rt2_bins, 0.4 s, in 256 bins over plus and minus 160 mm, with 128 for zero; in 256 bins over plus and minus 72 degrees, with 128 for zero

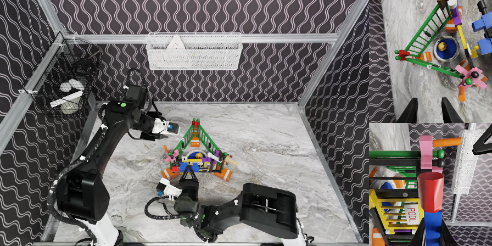R 260 46 140, 100 -1 -2, 2 0 100, 16. L 368 132 232, 25 -57 -78, -87 22 -44, 33. Camera -125 56 891, 63 1 -78, 0 -100 -1

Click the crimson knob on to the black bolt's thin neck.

0 129 128 128 128 128 128 253 128 128 128 128 128 128 163
